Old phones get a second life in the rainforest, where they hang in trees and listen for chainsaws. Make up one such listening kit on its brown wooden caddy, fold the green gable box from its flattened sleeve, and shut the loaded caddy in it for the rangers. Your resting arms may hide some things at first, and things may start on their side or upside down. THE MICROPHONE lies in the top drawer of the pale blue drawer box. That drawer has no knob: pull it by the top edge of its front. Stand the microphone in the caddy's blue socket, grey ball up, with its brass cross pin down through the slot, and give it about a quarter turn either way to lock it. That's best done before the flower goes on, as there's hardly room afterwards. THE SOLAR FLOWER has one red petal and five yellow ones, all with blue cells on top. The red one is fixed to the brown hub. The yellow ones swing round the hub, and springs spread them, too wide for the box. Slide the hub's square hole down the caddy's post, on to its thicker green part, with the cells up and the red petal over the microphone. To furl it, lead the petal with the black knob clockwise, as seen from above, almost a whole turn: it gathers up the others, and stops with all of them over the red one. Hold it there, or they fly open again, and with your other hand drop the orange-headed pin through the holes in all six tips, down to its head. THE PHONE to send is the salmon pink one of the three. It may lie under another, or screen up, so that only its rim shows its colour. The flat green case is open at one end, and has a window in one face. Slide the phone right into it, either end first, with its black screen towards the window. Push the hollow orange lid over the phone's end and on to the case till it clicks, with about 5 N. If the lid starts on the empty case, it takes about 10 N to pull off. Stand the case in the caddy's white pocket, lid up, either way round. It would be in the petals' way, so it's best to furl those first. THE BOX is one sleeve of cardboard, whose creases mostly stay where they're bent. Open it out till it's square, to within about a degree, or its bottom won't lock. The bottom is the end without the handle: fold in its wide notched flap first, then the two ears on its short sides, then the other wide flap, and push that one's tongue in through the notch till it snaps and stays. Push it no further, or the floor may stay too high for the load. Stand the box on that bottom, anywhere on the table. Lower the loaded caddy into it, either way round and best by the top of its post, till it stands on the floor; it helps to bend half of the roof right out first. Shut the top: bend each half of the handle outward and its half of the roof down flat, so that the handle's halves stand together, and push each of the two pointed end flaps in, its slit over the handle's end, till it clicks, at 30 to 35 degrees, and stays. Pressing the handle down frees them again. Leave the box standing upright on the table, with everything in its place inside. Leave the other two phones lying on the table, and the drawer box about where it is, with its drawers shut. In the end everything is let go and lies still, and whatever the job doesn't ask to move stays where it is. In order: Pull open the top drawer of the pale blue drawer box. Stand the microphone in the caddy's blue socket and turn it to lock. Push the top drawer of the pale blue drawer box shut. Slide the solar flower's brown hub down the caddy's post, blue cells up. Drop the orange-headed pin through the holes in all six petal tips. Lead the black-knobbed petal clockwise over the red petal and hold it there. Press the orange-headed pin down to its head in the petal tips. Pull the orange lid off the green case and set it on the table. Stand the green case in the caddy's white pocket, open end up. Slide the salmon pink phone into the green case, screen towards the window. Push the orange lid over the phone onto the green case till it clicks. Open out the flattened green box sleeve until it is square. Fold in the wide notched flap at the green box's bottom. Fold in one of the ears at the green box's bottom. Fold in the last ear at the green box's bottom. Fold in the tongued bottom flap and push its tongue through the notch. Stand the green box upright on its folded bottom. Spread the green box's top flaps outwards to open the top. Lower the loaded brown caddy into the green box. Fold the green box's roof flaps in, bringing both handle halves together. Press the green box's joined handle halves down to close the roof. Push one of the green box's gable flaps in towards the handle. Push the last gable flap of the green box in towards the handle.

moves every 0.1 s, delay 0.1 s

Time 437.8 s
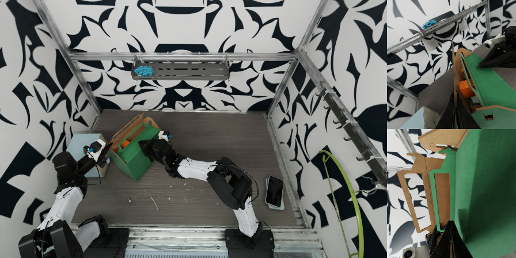C551 R437676370424521561517598487000 L410669364551512585576540449002

R501497499
R500497499
R501497499
R501497500
R501497500
R500497499
R500498499
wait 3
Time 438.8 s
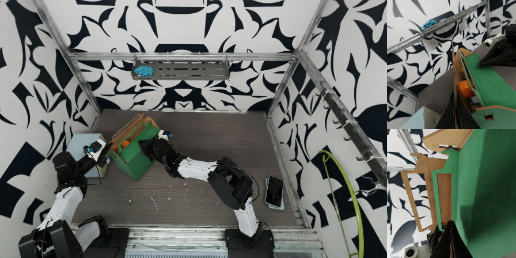C551 R437675370424521561516598488000 L410669364551512585576540449002

hold
R505499497 L500500500501499500514
R510496493 L500500500501499500509
R515494489 L500500500501499500506
R518497486
R518503486 L497499495
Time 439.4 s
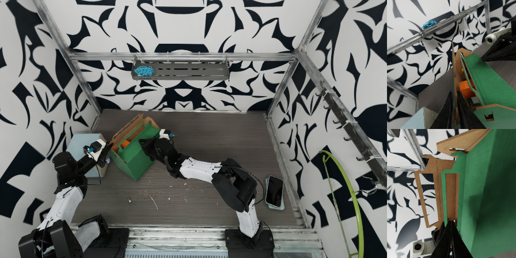C551 R440670368423518561514598489000 L410668364551512585576541449011

R517508487498500497500 L494497490
R519510488497500496500 L491495486
R520509488497500496500 L490494484
R524509501497496496500 L490494484
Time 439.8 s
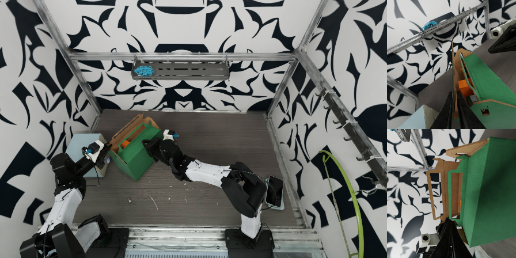C551 R445667365423517561514598489000 L409668361551512585576539449011

R526510514497493496500 L491494483
R529514527497490496500 L490490484
R528518529497487495500 L488487484500500502500
R522517526497484495500 L486475490497499502500
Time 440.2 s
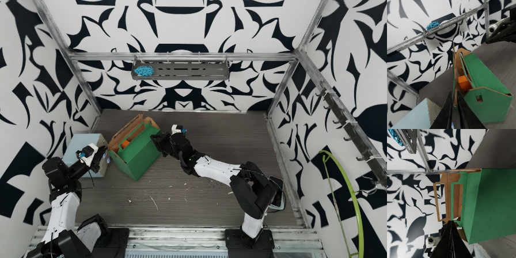C551 R455665371422518560514598489000 L406667357551512585577537449011

R516514525498482496500 L484462496494498502500
R510515528498482496500 L487455503489496502500
R508523530497482495500 L490461507482495501500
R507531531495483494500 L495475512476493501525
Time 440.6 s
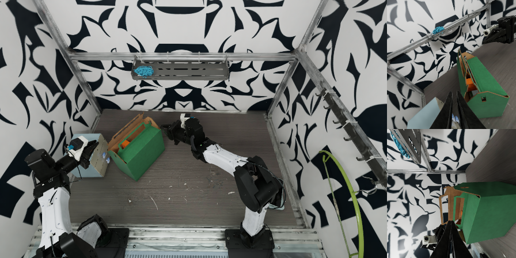C551 R464661383416517551515599492000 L402653357549517585577536448011

R507532531495483495500 L499486515472492502525
R504531531495484495500 L504496517470492504514
R501530530495485496500 L503500518469491505500
R489530524495487496500 L505503518469491507500
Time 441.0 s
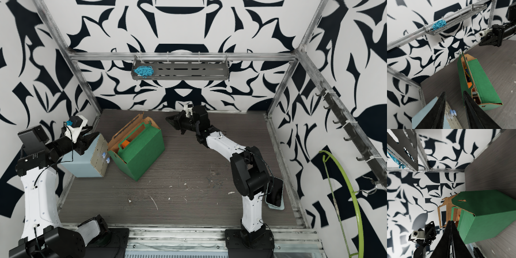C551 R468663396411519541518598494000 L404643363547537580578525442035

R479532518495490496500 L506503518470491508500
R471533512494492496500 L511506515470491508500
R467533509494495496500 L513507513470490508500
R465533506494496497500 L515512508471490508500
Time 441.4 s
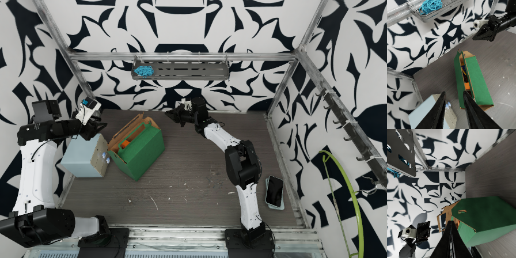C551 R464664405409519536519598495000 L411641372543560567577513438035

R467533505495497497500 L514514504474490507500
R473533507494498497500 L510516499478491507500
R483532507494500496500 L506514497483491506500
R491531505494501496500 L503511498488492505500
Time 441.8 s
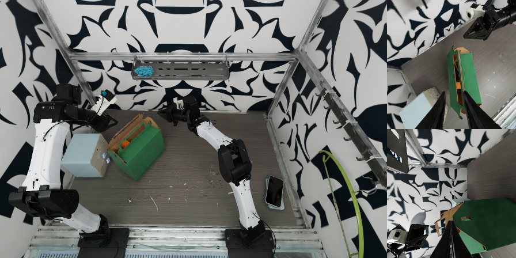C551 R456665406407519532519598496000 L419644375537577551579503439035

R494530503494501496500 L501508499491494505500
R494529502495500497500 L500505501494495504500
R494528502495500497500 L500504503496496504500
R494527502495500497500 L501504502496496504500
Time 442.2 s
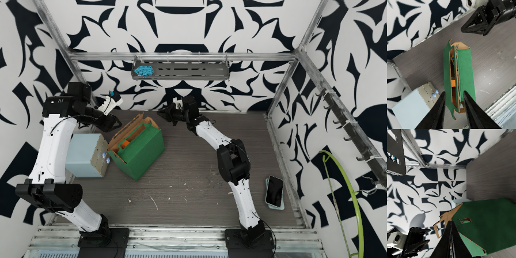C551 R455666407408520532520598495000 L422648374533583544581498441035

R495525502496500498500 L501502503497497504500
R496518501497500498500 L501502504497497504500
R498507500 L498500504499497503500
L496500504500497503500
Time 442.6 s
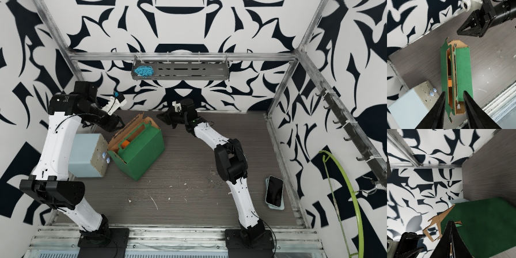C551 R454673407408524531522597491000 L424649374532586540581497442035

R501498500 L495498503501497503500
R501497500 L495497504501498503500
R501497500 L495497504502498502500
R501497500 L495497504502498502500
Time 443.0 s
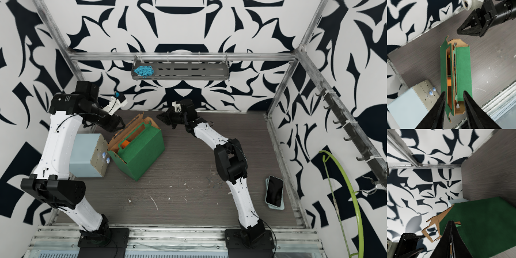C551 R454673407408524531523597491000 L424649373531587539582497443035

R501497500 L496498503
R501497500 L496498503
R501498500 L497498503
R501498500 L499498503
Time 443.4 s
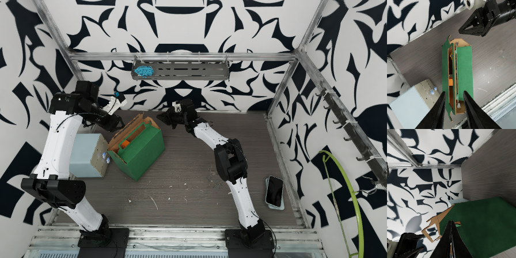C551 R454673407408524531523597491000 L423649374529587540583498444035

R501498500 L500498503
R501498500 L500498502
R501498500 L500498501
R500498500
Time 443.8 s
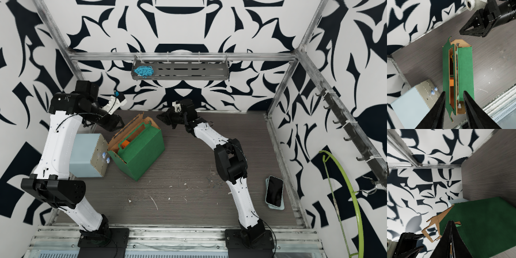C551 R454673407408524531523597491000 L423649374529587541583499444035

R500498500
R501498500
hold
R500498500 L502506502
R500498500 L502511504499501501500
L503516505498500501500
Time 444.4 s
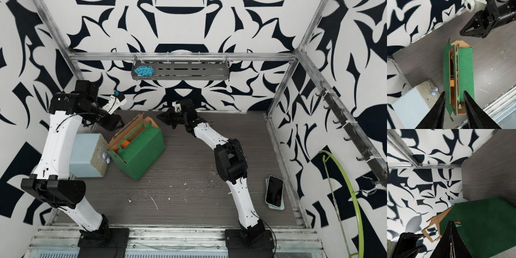C551 R454673407408524531522597491000 L423649375529586542583500444035

R500498500 L502520505497500502500
L503522506496500502500
L503522506496500502500
L503523507496500502500
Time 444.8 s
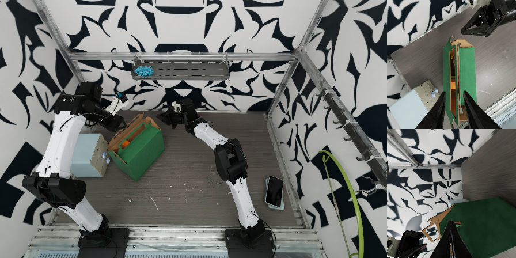C551 R454673407408524531522597491000 L424653377528587540583500444035

L503525506496500502500
L502520504496500501500
L501514502497500501500
L501509501
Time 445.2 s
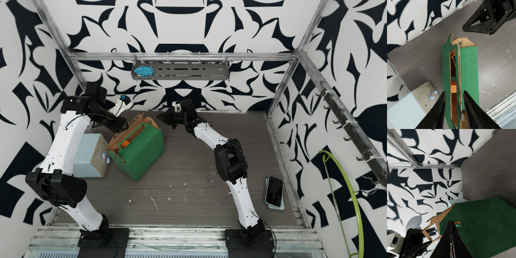C551 R454673407408524531522597491000 L425657378527588539583500444035

L500508500
L501508499498500500495
L501509499497500500495
L501508498497500500490
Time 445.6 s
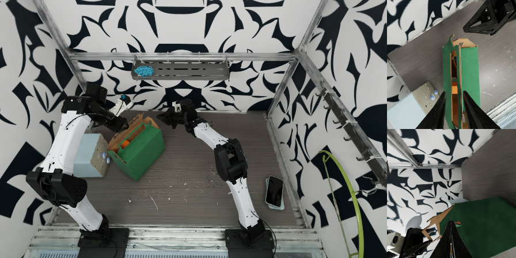C551 R454673407408524531522597491000 L425658379527588539583500444032

L500505498498500500490
L500503498499500500490
L500502499499500500490
L500500499500500500490
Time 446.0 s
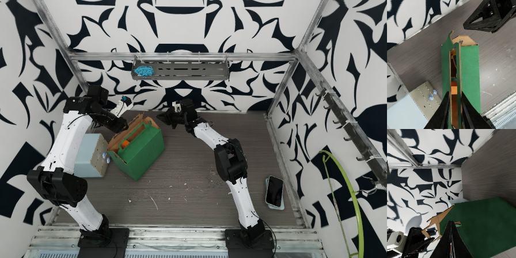C551 R454673407408524531522597491000 L425660379526589537583499444018

L500499500500500500492
L500499500500500500494
hold
hold
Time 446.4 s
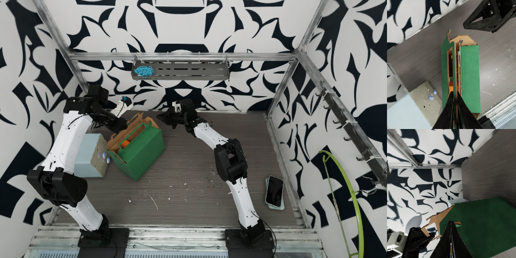C551 R454673407408524531522597491000 L425660379526589537583499444006

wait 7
L501501499
L503503498
L504505497
L506507496
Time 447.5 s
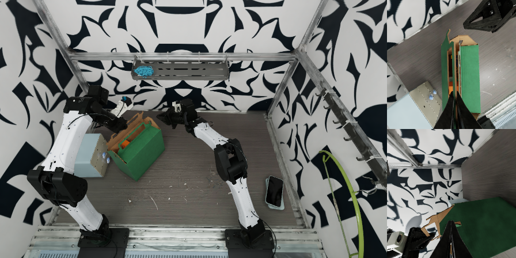C551 R454673407408524531522597491000 L425660378526589537583499444005

L506509496
L505510496
L503510498
L501510499
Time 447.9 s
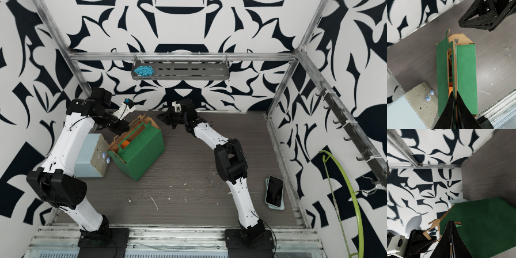C551 R454673407408524531522597491000 L428662377527589535582498443005

L500509499
L502505499503499501500
L502500499504499500500
L501494499505499500500
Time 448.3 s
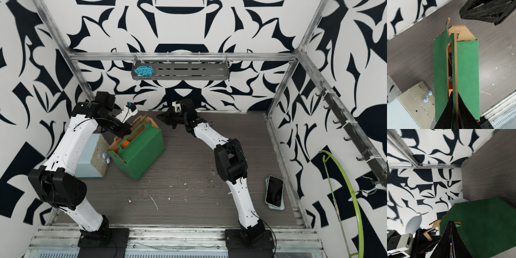C551 R454673407408524531522597491000 L428667376526591533582497444004

L500492499505499500500
L500493498504500500500
L500494498503500500500
L499494497503500500500
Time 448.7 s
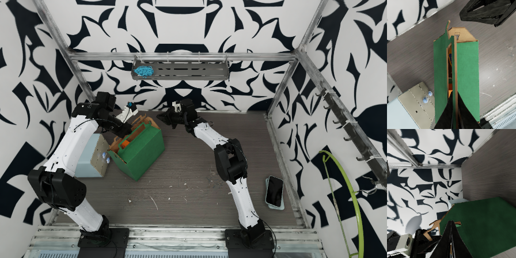C551 R454673407408524531522597491000 L428667377526590535583498444004

L499495497
L500496498
hold
hold
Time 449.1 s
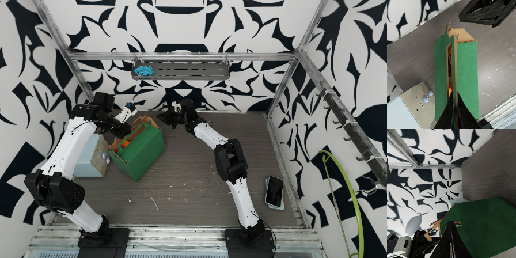C551 R454673407408524531522597491000 L428665376526589537583499444004

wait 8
L499499501
L498496501
L498494502
L497491502
L498493502
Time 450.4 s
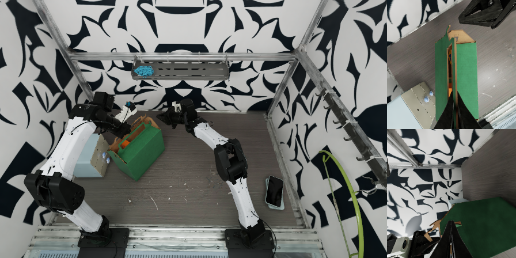C551 R454673407408524531522597491000 L428664376526589538583500444004

L499496501
L500496501
L500496501
L496496505500501499531
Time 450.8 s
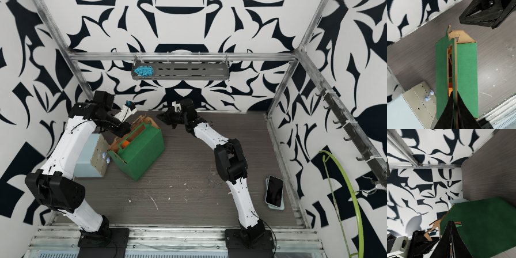C551 R454673407408524531522597491000 L428664376525589537583500444004

L493496508500501499531
L493497508500501499518
L495501504
L498502500
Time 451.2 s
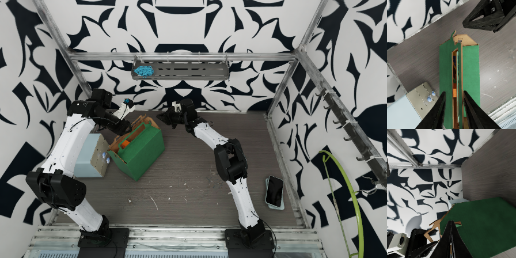C551 R454673407408524531522597491000 L427662378525589538583500445034

hold
L500505500
L500509501
L500513501
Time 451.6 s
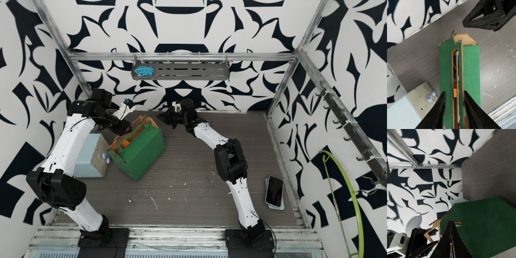C551 R454673407408524531522597491000 L427663378525589538583500444035

L500516501
L500515502
L501512503
L501506503
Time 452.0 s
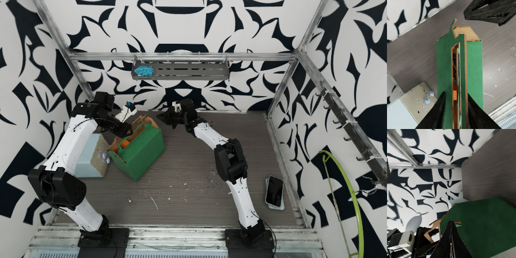C551 R454673407408524531522597491000 L427668378526590535583498444035

L500502503
L500499503
L499499502
L502501500502500500495
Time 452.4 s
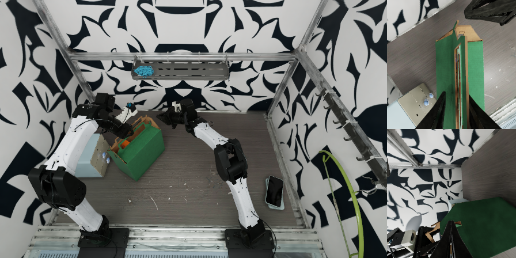C551 R454673407408524531522597491000 L427669379526590536583498444035

L504504498501500500495
L507505497501500500490
L507506497501500500491
L506504498501500500494
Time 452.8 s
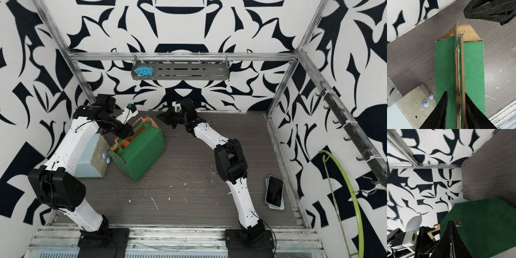C551 R454673407408524531522597491000 L428670378527589536582498443026

L502501500
L501502500501498500491
L502505499501498501495
L503507497501499501495
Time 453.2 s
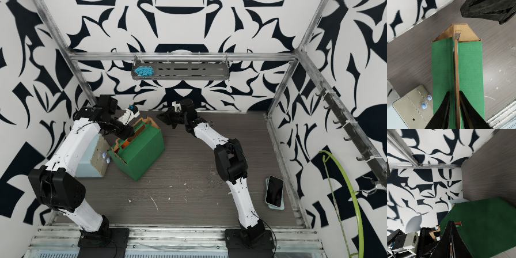C551 R454673407408524531522597491000 L429672378527589536582498443017

L503508497
L501504499
hold
L500501500501498501495
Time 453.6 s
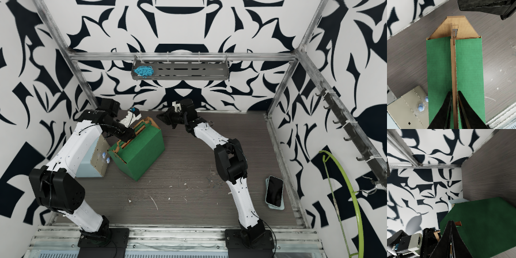C551 R454673407408524531522597491000 L430674377527590535582498442015

L500504499501498500495
L500504498
L500505498
L501505498
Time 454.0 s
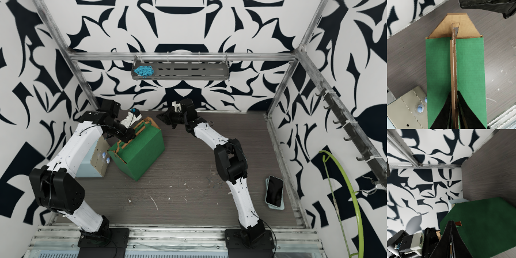C551 R454673407408524531522597491000 L430676378527589536582498443011

L501505497
L501507497
L501509497
L500508498
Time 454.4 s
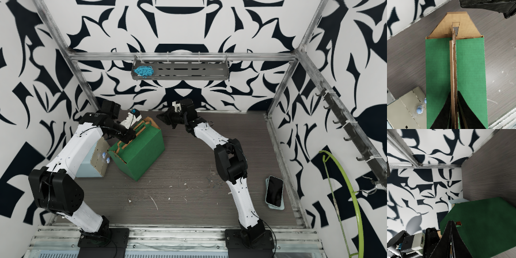C551 R454673407408524531522597491000 L430676378527589537582499443011

L500506497
L500506497
L500506497
L500507497
L500506497
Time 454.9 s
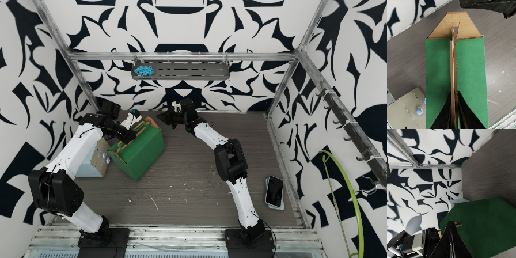C551 R454673407408524531522597491000 L431677378527588538582499443011

L500506497
L500506497
L500506497
L500506497
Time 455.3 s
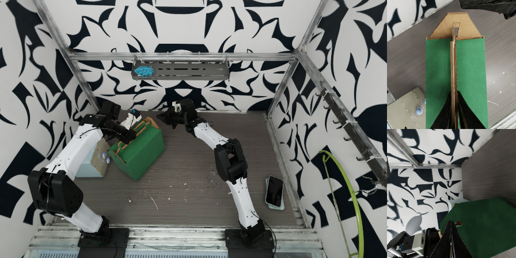C551 R454673407408524531522597491000 L431677378527588539583500444011

L500506497
L500506497
L500506497
L500506497
L500506497
L500508497
L501510497
L501511496
L502513496497500501500
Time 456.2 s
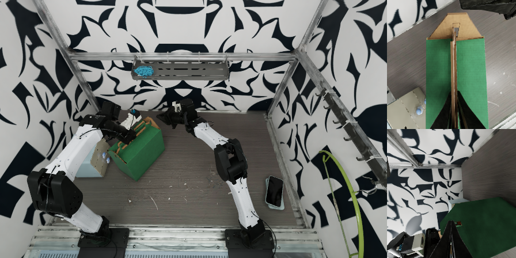C551 R454673407408524531522597491000 L431677378527588540583500444011

L502514496496500501500
L502513496496501501500
L501514496495501501500
L501513496495501500500
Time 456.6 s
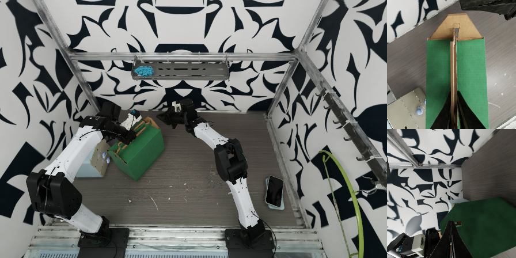C551 R454673407408524531522597491000 L431677378526587542583502445010

L502513496495501500500
L502513496495501500500
L502513496495501500500
L501514496495501500500
L501513496495501500500
L502513496495501500500
L502513496495501500500
L502513496495501500500
L501514496495501500500
L501513496495501500500
L502513496495501500500
L501509496495501500500
L501505496495501500500
L501501496495501500500
L501497497495501500500
L501496497496501500500
L501497497497501500500
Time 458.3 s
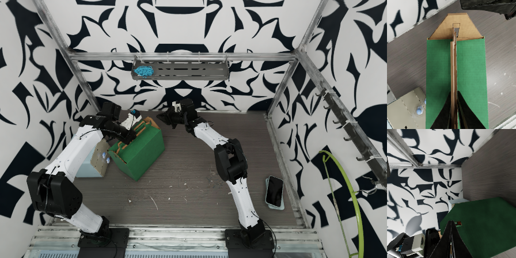C551 R454673407408524531522597491000 L431677378526588540583501445010

L501497497497501500509
L501496498498501500509
L501496498498501500506
L501491502
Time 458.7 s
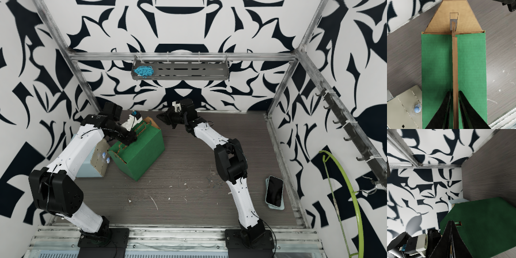C551 R454673407408524531522597491000 L431678376525590536583499444018

L500489504
L501490505504500499500
L501492506504500499500
L501495504
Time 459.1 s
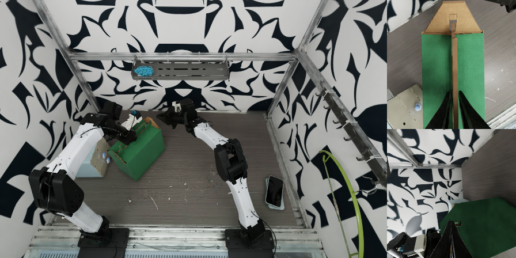C551 R454673407408524531522597491000 L431677376525590535583499444018

L501495504
L501495504
L501498503
L500501502
L500503501
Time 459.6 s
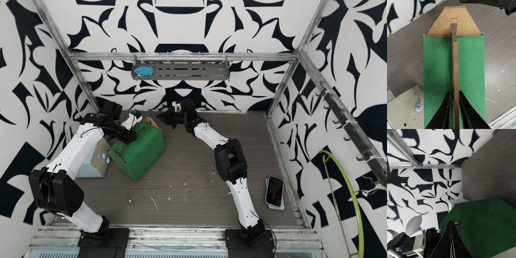C551 R454673407408524531522597491000 L431677377525589537583499444018

L500507499
L500509497
L500511496
L500508496
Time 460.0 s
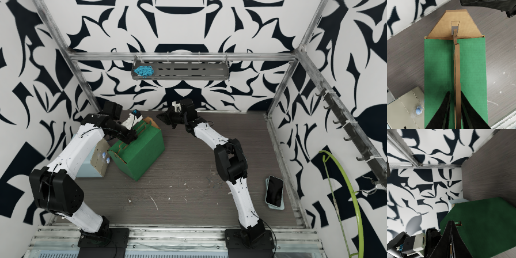C551 R454673407408524531522597491000 L431678378526589538583500444018

L500506496
L499504496
L499504495
L500504495
